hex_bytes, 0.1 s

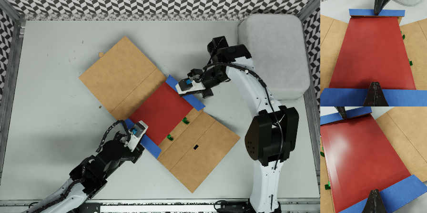R 86 778 242, -71 65 -26, -38 -5 92, 0. L -52 778 105, 56 55 62, 74 -1 -67, 0. Camera 851, 1 97 25, 100 -1 0

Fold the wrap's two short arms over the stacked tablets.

7FF7FB7FF7FA8057F6FFF8208077EA8057F880AFFF
